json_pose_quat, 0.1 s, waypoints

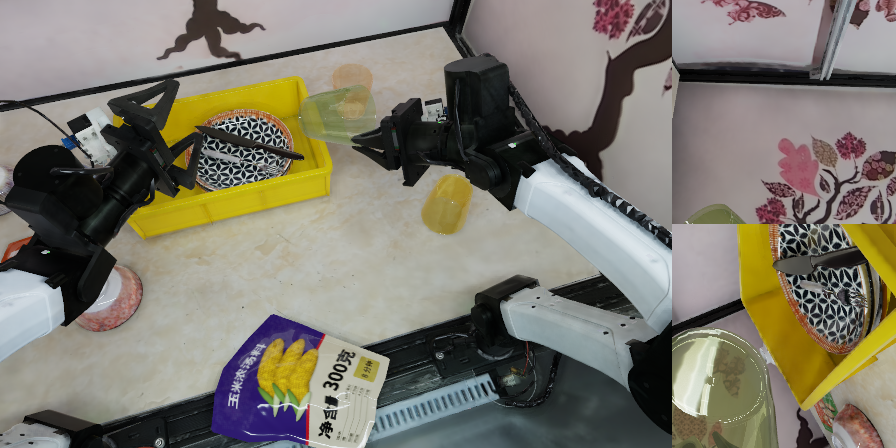R 283 -170 213, 62 65 -43, -49 -11 -86, 4. L 336 63 280, 73 -68 3, -1 3 100, 91. Camera -112 -12 711, 48 -15 -87, -29 -96 0
{"right": {"position": [0.283, -0.170, 0.213], "rotation": [0.517, -0.735, 0.422, -0.125], "gripper": 0.004}, "left": {"position": [0.336, 0.063, 0.280], "rotation": [0.661, 0.637, 0.282, 0.278], "gripper": 0.091}}

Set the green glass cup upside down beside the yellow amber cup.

{"right": {"position": [0.269, -0.110, 0.241], "rotation": [0.651, -0.713, 0.223, -0.135], "gripper": 0.000}, "left": {"position": [0.335, 0.062, 0.280], "rotation": [0.662, 0.637, 0.283, 0.275], "gripper": 0.092}}
